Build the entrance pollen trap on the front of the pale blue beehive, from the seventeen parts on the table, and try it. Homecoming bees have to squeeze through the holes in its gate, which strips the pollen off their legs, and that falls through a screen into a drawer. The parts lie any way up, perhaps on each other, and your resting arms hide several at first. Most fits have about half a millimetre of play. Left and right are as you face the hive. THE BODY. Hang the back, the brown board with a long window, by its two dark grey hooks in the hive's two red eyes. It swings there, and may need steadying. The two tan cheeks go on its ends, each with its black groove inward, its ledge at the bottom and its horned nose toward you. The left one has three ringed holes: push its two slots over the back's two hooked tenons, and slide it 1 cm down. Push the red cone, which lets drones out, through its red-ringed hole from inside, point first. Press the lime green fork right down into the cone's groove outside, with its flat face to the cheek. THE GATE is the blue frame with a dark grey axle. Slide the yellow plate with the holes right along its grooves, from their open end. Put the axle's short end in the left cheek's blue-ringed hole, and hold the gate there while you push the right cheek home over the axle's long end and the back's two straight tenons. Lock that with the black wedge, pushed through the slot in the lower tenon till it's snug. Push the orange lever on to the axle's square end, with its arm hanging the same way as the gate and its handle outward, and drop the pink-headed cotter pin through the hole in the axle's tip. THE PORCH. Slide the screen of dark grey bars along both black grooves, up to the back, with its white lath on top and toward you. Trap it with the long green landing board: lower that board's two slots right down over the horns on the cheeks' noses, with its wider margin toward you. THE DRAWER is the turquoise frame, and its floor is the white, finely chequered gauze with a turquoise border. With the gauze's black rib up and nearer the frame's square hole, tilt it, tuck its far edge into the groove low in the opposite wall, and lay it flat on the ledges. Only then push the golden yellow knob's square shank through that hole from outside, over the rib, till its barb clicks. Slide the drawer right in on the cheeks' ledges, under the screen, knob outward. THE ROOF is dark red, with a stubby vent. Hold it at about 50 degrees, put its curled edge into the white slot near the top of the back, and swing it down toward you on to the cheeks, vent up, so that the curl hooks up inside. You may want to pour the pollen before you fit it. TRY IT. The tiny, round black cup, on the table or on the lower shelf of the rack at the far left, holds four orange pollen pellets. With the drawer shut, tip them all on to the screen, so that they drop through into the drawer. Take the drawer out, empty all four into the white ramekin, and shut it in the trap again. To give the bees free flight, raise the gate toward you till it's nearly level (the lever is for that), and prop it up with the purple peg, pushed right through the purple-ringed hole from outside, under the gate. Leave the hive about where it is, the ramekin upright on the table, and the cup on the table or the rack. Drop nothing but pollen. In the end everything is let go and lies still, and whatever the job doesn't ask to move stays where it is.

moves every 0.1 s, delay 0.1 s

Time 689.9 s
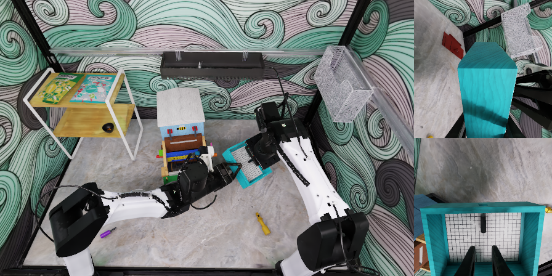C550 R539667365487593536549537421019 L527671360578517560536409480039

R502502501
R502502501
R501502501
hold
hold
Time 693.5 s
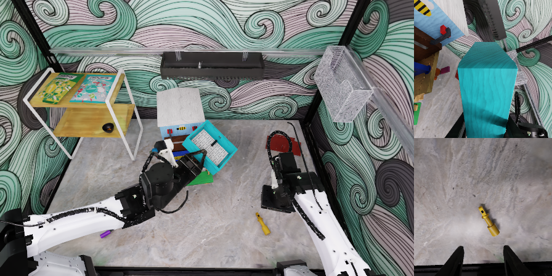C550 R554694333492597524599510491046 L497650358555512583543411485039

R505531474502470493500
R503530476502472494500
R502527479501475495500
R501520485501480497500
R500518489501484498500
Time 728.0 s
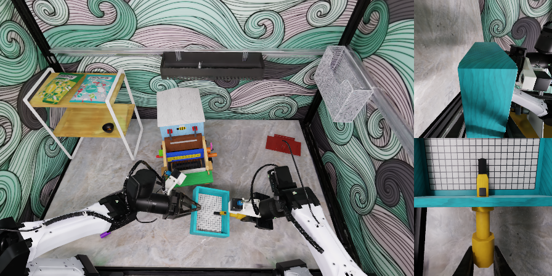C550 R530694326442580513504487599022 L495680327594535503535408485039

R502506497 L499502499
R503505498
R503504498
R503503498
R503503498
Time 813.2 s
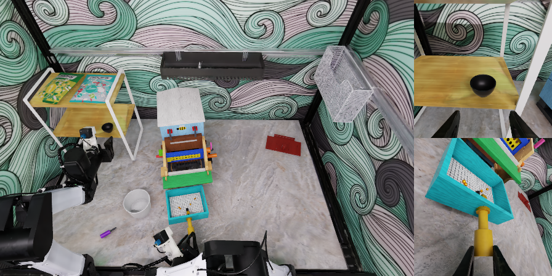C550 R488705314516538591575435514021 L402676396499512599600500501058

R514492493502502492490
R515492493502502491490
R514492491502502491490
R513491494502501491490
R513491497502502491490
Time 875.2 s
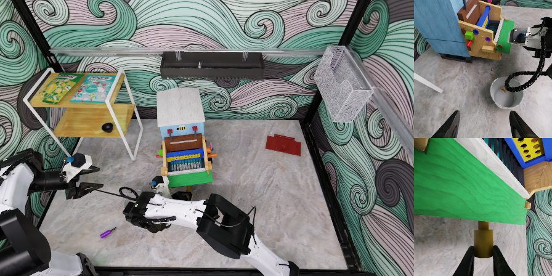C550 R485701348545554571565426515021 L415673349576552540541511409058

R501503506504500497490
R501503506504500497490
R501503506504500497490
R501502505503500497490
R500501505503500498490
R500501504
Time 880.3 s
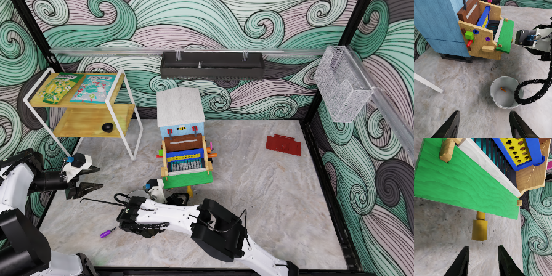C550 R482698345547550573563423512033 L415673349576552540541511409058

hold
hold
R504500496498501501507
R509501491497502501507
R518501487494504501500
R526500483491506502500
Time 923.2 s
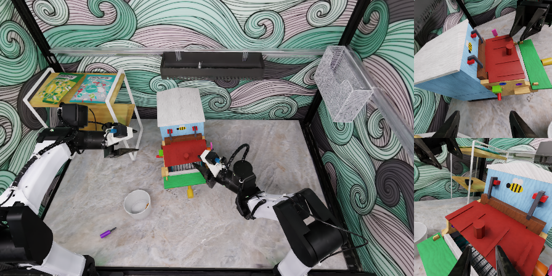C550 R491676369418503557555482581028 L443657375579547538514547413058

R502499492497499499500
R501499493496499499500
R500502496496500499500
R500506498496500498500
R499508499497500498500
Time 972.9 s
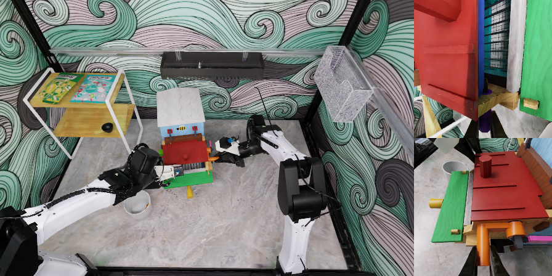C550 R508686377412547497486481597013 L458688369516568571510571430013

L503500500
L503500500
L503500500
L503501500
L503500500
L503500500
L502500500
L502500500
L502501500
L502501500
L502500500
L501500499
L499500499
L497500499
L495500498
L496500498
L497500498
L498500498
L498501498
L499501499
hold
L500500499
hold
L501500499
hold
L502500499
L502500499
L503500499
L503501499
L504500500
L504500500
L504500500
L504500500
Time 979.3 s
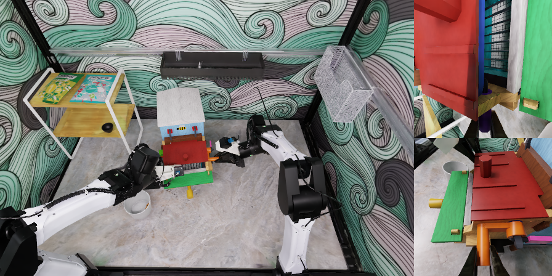C550 R508686377412547497486482597013 L458688369516568572510571430013

R499504501507499501490
R499504502508499501490
R499504502508499501490
R499504502508499500490
R499504502508500500490
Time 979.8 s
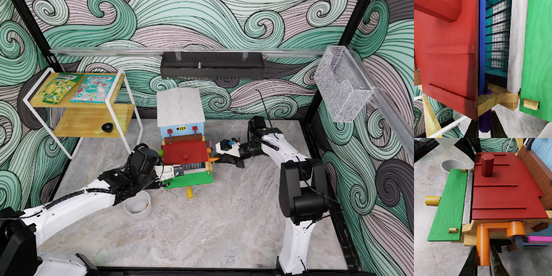C550 R508687377411546500487475596013 L458688369516568571510571430013

R499503502506500500490
R499503502504500500490
R499502501
R499502501
R499502501
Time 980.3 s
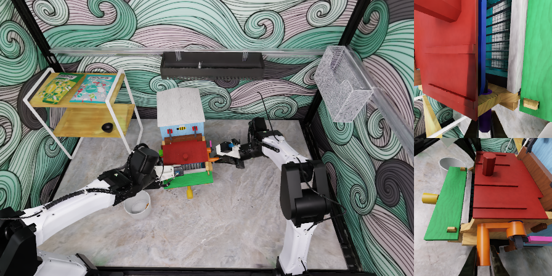C550 R508687377411545502487471595013 L458688369516568571510571430013

R499502501
R499502501
R499502501
R499502501
R499502501
R499502501
R499502501
R499502501
R499502501 L499501500500500501514
R499502501 L499501500500500501514
R499502501 L500501500500500501512
L501498502
L501497503
L502497503
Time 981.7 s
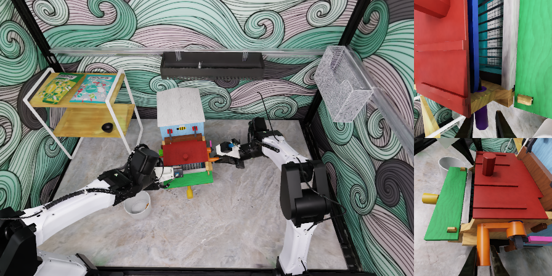C550 R508687377411545502487471595013 L457689368516570570509570429026

L502497503
R499502500 L502497503
R499502500 L502497503
L502497503
L501498502
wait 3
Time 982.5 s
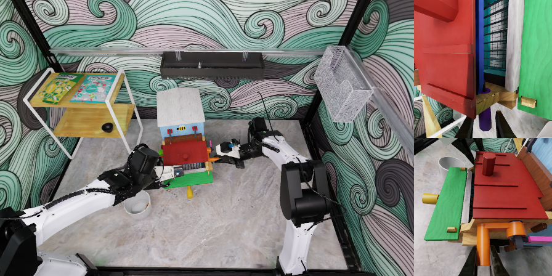C550 R508687377411545502487470595013 L458688369516568571509571430026

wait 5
L499498497
L499495494
L497488486
L495481479
L493478476
L491481477
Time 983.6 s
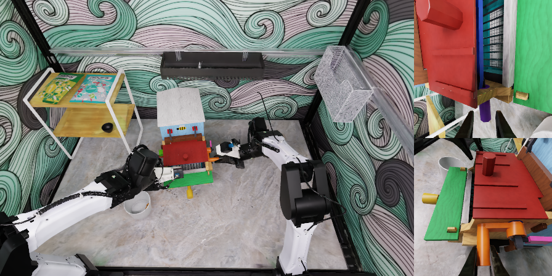C550 R508687377411545502487470595013 L458683364518567572508572431026

L491489485497497500500
L493495491497497500500
L495497496498497500500
L496497497
L496496498
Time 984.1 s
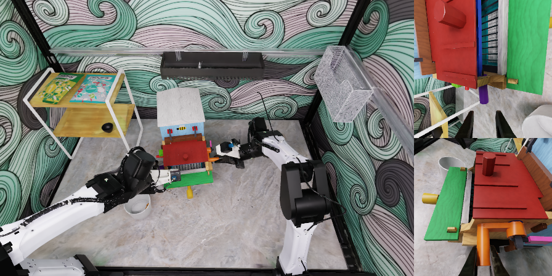C550 R508687377411545502487470595013 L457681361517568571508571430026

L497496498
L498496498
L499496499
L499497499
hold
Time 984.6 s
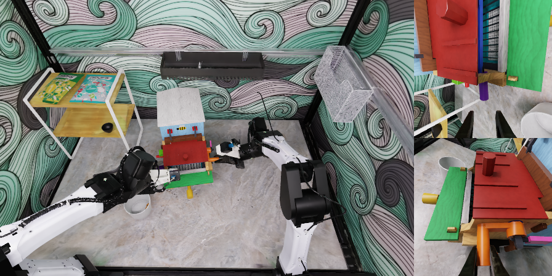C550 R508687377411545502487470595013 L456680360516568571510571430026

hold
hold
hold
R499502500501499499517
R499502500501499499517
R499501500501499500515
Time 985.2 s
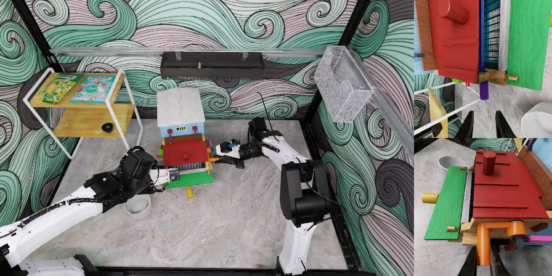C550 R509689376412548501487474596029 L456680360516568571510571430026

R498496505504499502500
R498496505505499502500
R498496505505499502500
R498496505504499502500
R498496505504499502500
R498496505504499502500
R498496505504499502500
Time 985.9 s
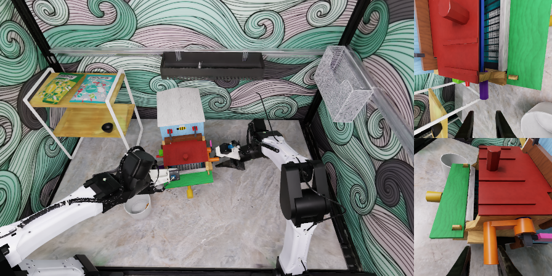C550 R509689376412548501486473595030 L456680360516568571510571430026

R498495504503500502500
R498494504503500502500
R498494503503500502500
R498494503503500502500
R498494502
R499494502
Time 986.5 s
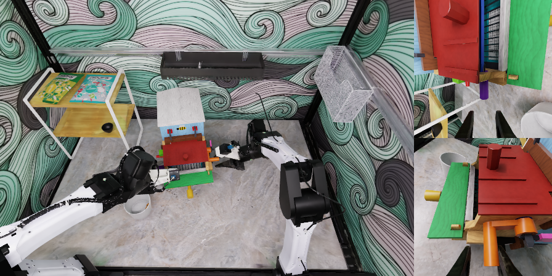C550 R508690376412548501486472595030 L456680360516568571510571430026

R499494501
R500494501
R500495500
R500495500
R500495500
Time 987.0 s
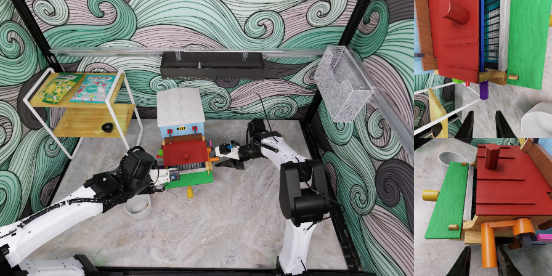C550 R508689377412548502486471595030 L456680360516568571510571430026

R500495499
R500496499
R500496500
R500496500
R501497500
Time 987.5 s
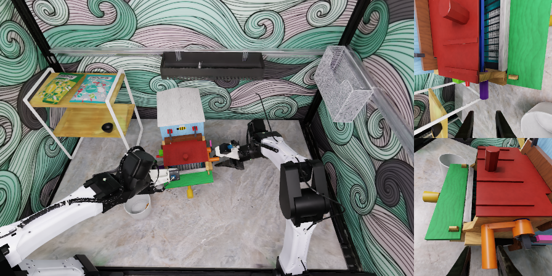C550 R508689377412547501486471595030 L456680360516568571510571430026

R501497500
R501497500
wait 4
R502500500
R504498500
R509495500
R514492500
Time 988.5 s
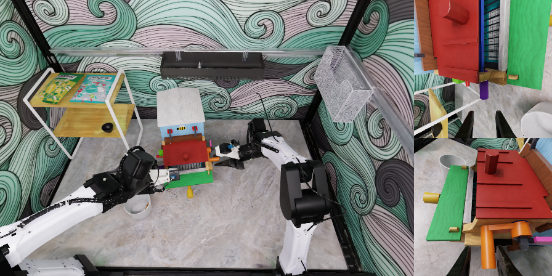C550 R508688376412547501486471595030 L456680360516568571510571430026

R519489501
R518488501
R515490499
R511491498
R510493498
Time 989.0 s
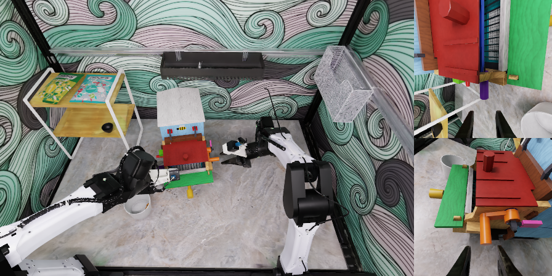C550 R515685377412547502487470595030 L456680360516568571510571430026

R507495499
R507496500
R507496500
R509496500
R508497501
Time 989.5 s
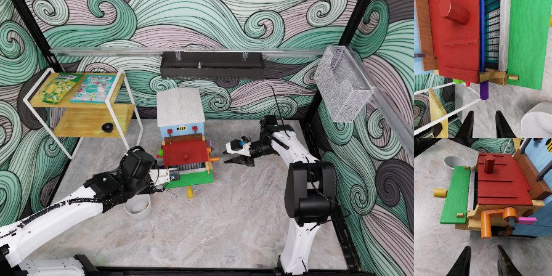C550 R518682376412547502486469594030 L456680360516568571510571430026

R505500500
R502501500
R501502501
R501502501
R501501502
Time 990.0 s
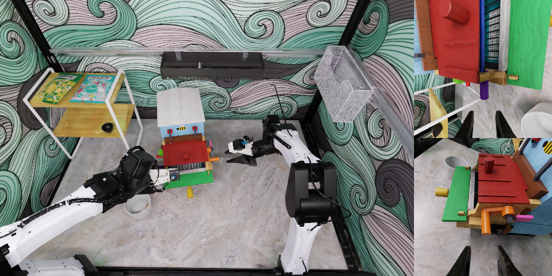C550 R518682376412547502486469594030 L456680360516568571510571430026

R501502502
R501503502
R501505501
R500506501
R500505501
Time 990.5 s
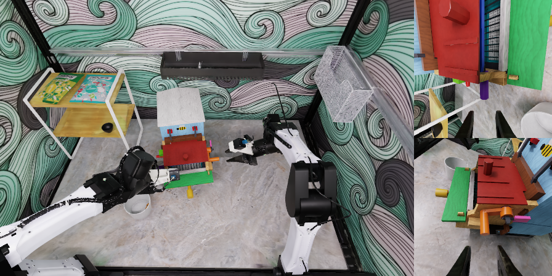C550 R519681376411546502486469594030 L456680360516568571510571430026

R500503500
hold
hold
hold
R500505501498502499470 L495498502499497498514
R501509503496505498470 L491494503497494495514
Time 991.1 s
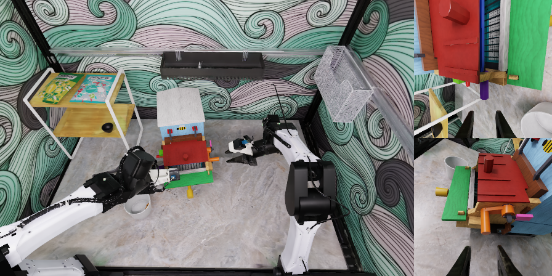C550 R519682377411546502486470595006 L456680360516568571510571430035

R502517506492510497488 L482488504495489491508
R503524507489514496500 L475482505493484487500
R504525510488518495500 L471478503492481484500
R505523513489520494500 L470479499490480482500
R506518515491522494500 L470482495489480482500
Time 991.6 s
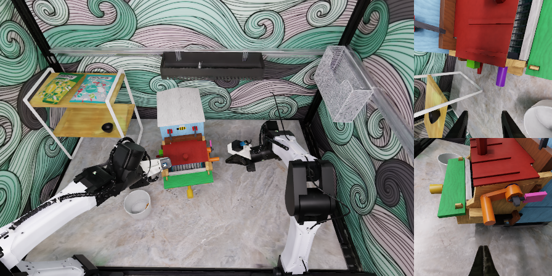C550 R519693377413548506500488599000 L448673364512569571531565431039

R507513517492523494500 L470484492488480482500
R507511517493525496500 L471485489488480482500
R507510519493526497500 L472485487488480482500
R508508518494527499500 L473485484489480482500
R507505520495528500500 L473485483489479482500
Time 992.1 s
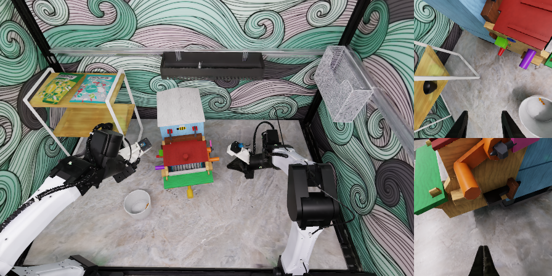C550 R522702378417553519526506596000 L436665363509573568560550438039

R507501519496528502500 L474486481489479482500
R507498519497528504500 L474486480489479481500
R506494519498528506500 L475487478489479481500
R505492519498528507500 L477487476490479481500
R499489519498526509500 L479486474490479481500
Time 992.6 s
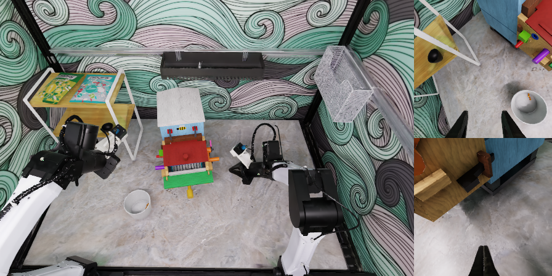C550 R524709379423554534553524582000 L425657359507576565583531455039

R493487520499525511500 L481486472490479481500
R487485519499523514500 L482487471490479481500
R484483517498523516500 L483489470490480481500
R484481517499521517500 L487492473491483483500
R485481516499520517500 L491495476492485485500
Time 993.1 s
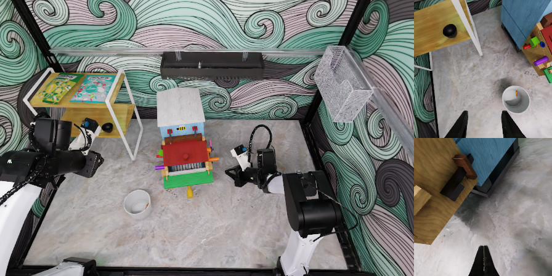C550 R518710379425548545565543563000 L416650352506578562597511477039

R487481514500518517500 L498499482493491489500
R489483512500517516500 L501502487494495493500
R490484510500515516500 L502503491495497495500
R491482510500514515500 L501502494496498496500
R491481509501513514500 L501501495496499497500
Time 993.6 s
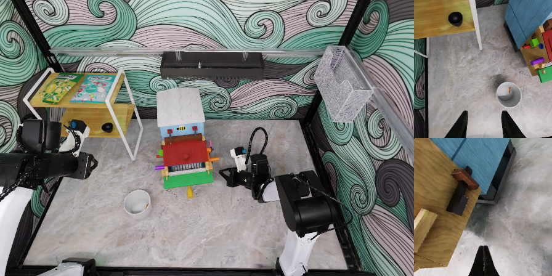C550 R513709378424540551563562547000 L416649348507579560599503484039

R492480508502512514500 L501501495497499497500
R493481507503511513500 L500501496497499498500
R495482507503510512500 L500503498
R496481507504510511500 L500502499
R496479507505509510500
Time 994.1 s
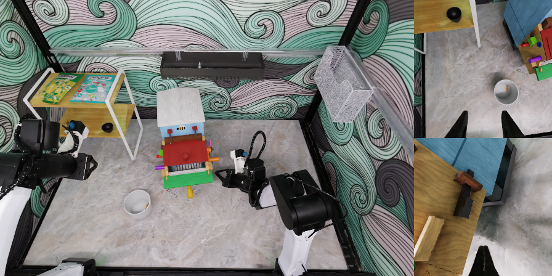C550 R509708377423533555557574536000 L416649347508581558599501485039

R496480506505508510500
R497481506505508509500
R497481505505508509500
R497481504505508509500
R497481504505507509500
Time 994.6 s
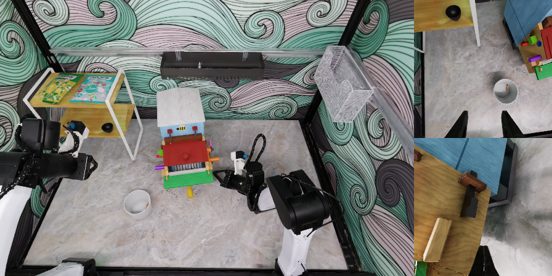C550 R507707375422528556551581530000 L416649347508581558599500485039

R498481504505507509500
R498480504505507509500
R498479504505507509500
R498479505506507509500
R498480506506507508500
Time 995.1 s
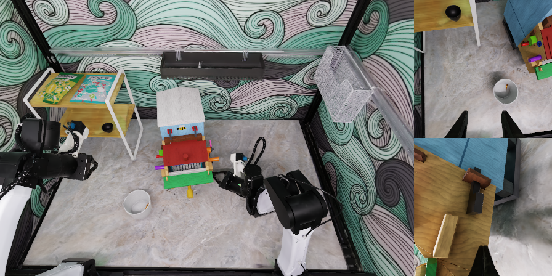C550 R505705374421525556545586525000 L416649347508581558599500485039

R499482510507507506500
R500482514508506505500
R500482516508506504500
R500480518509506503500
R500478519510506503500
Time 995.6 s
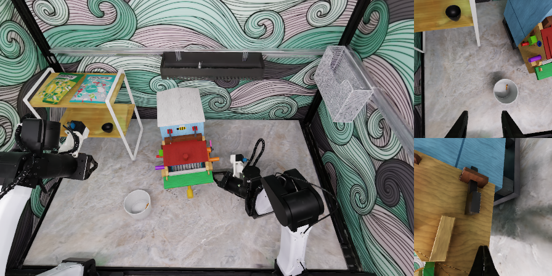C550 R504706375421524557542588522000 L416649347508581558599500485039

R501480517510505502500
R502483514509505502500
R502483512509505501500
R502483511509505501500
R502482511509505501500
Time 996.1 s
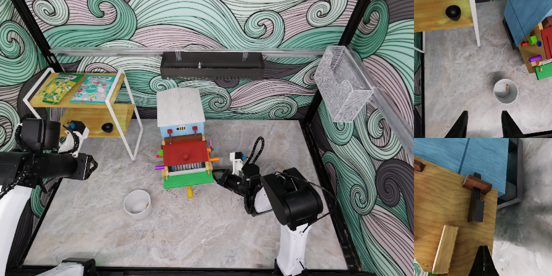C550 R504705376421523557541588522000 L416649347508581558599500485039

R503483511509505502500
R502483510509505502500
R502485508508504502500
R501488505506503501500
R500493502503501501500
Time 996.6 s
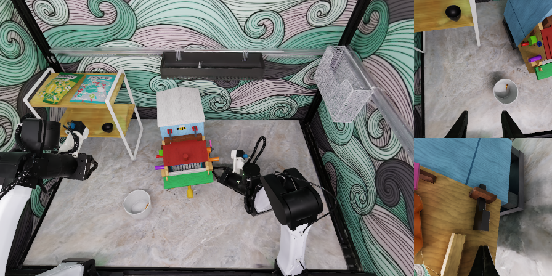C550 R505702379424518562542587526000 L416649347508581558599500485039

R499496500
R498498499
R498499499
R498499499
hold
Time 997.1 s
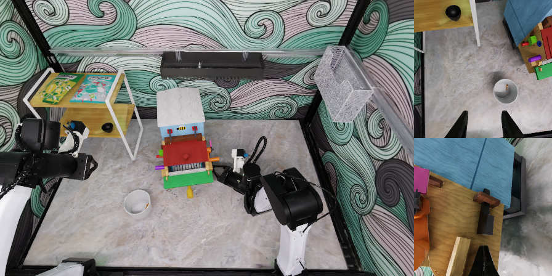C550 R505701379424517562542587527000 L416649347508581558599500485039

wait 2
R500500500
R499500502
R499500504
R498501505
R499504505
R499507504
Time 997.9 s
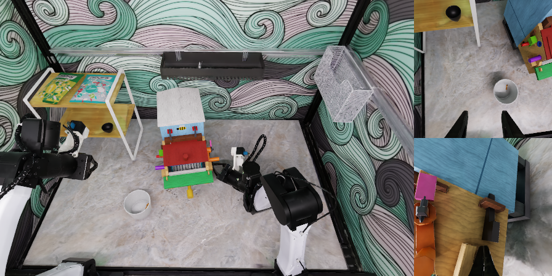C550 R504699381424515563541586530000 L416649347508581558599500485039

R499509504497499499500
R499510505497499499500
R500510505497500499500
R500510505497500499500
R501510504497500499500
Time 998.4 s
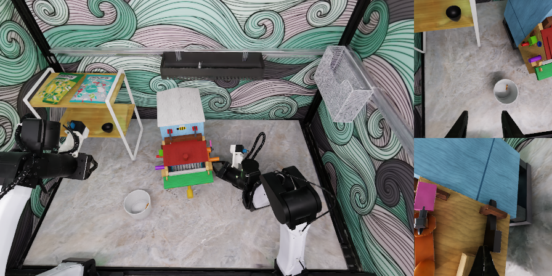C550 R503699383424515563541586529000 L416649347508581558599501485039

R501511504497500499500
R502510502497500499500
R502510502497500499500
R501511501497500499500
R501510501497500499500
R501510501497500499500
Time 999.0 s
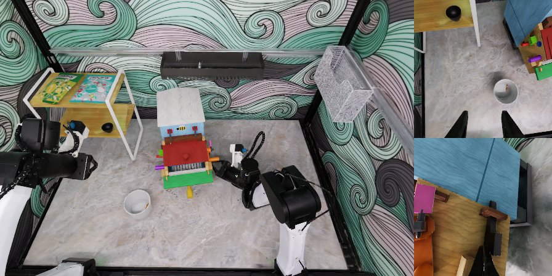C550 R503699384423515562541586530000 L416649347508581558599501485039

R502510501497500499500
R501510501497500498500
R502510501497501498500
R502510500497501498500
R502509501497501498500
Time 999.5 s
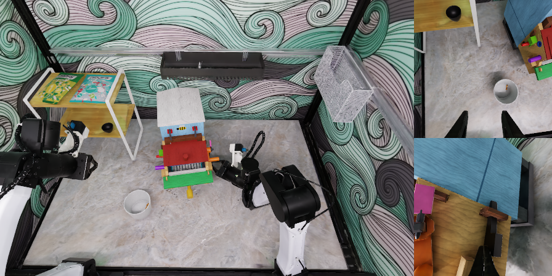C550 R503699384422514561540587530000 L416649347508581558599501485039

R502510501497501498500
R502509500497501498500
R502510500497502498500
R502510501497502498500
R503509497497502498500
R504509493497502498500
R505510488497502498500
R505510485497502498500
R505509483497502498500
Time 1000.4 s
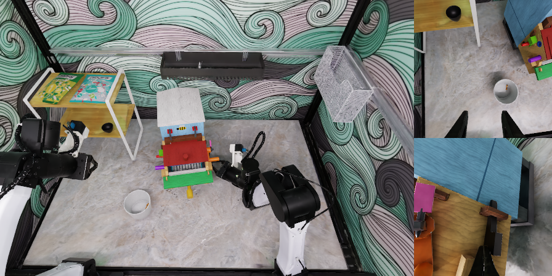C550 R503699382422514561540587531000 L416649347508581558599501485039

R505507484497502498500
R505504487498502498500
R503494489
R501486489505500501500
R500483488505499501500
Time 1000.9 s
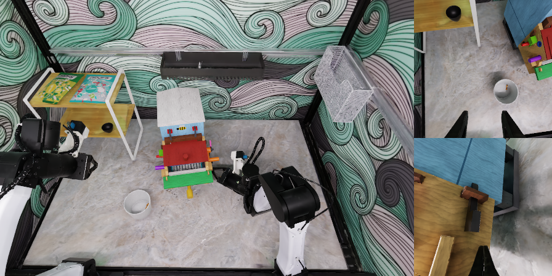C550 R505706379424522562543587522000 L416649347508581558599501485039

R499480490506499502500
R498477494508499502500
R498478495508499502500
R498479495507499502500
R498479495507499502500
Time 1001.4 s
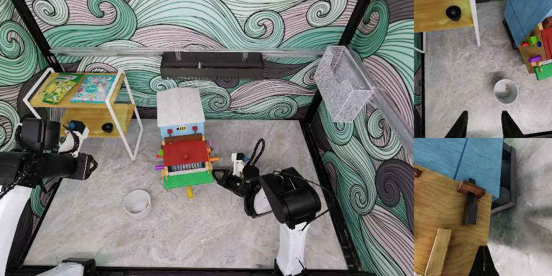C550 R505706377425523562544587521000 L416649347508581558599501485039

R498479495507499502500
R498481497507499502500
R499486499506499502500
R500493500503499501500
R500498499
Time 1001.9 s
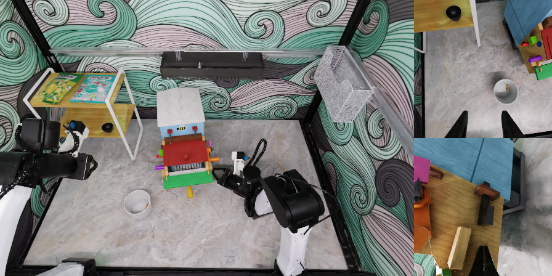C550 R505701376424517562542587527000 L416649347508581558599501485039

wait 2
R500500502
R499500505
R498500509
R498500512
R498501512
R498506511
